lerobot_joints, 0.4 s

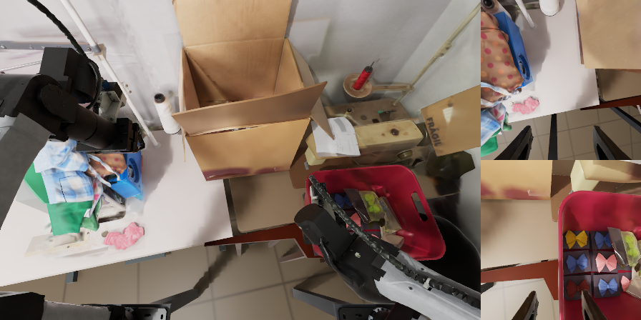R joints 44 78 34 -22 29 30, 253 -178 235, 59 -10 -80, 7 -98 17, 45. L joints -2 99 102 -76 2 -3, 375 291 409, 29 -5 -96, 1 -100 5, 62. Camera 112 30 850, 45 0 -89, 0 -100 0
{"right_j1.pos": 44.0, "right_j2.pos": 78.4, "right_j3.pos": 33.9, "right_j4.pos": -21.5, "right_j5.pos": 28.6, "right_j6.pos": 30.5, "right_grip.pos": 48, "left_j1.pos": -1.6, "left_j2.pos": 99.2, "left_j3.pos": 102.5, "left_j4.pos": -76.2, "left_j5.pos": 2.3, "left_j6.pos": -3.2, "left_grip.pos": 66}

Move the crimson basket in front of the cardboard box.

{"right_j1.pos": 43.0, "right_j2.pos": 81.8, "right_j3.pos": 30.3, "right_j4.pos": -16.0, "right_j5.pos": 28.1, "right_j6.pos": 30.1, "right_grip.pos": 48, "left_j1.pos": -2.9, "left_j2.pos": 93.3, "left_j3.pos": 96.3, "left_j4.pos": -74.3, "left_j5.pos": -0.2, "left_j6.pos": 0.1, "left_grip.pos": 67}
